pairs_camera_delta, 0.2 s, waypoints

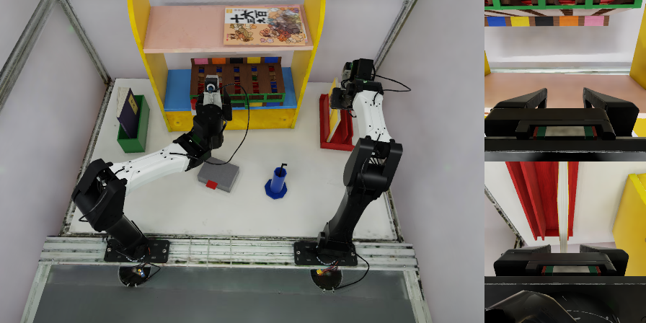R 348 -212 1022, 5 -9 99, -99 -10 4, 38. L -79 -212 863, 2 -86 51, -100 -2 -1, 46. Camera 969, 1 -49 -87

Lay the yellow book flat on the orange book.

R: position x=+0 y=+0 z=+0 rotation rx=+0.0 ry=+0.0 rz=+0.0 grip=-1 | L: position x=-6 y=+3 z=+6 rotation rx=-0.8 ry=-0.8 rz=-0.7 grip=+1
